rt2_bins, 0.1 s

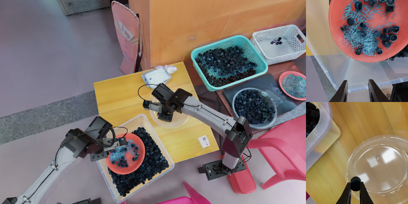R 320 -147 100, 10 22 -97, 88 -47 -1, 15. L 220 151 157, 4 -5 -100, -100 3 -4, 34. Camera 51 -28 966, 37 -10 -92, -26 -96 0

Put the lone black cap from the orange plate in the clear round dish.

0 131 123 118 129 127 128 255 127 126 122 131 130 120 164
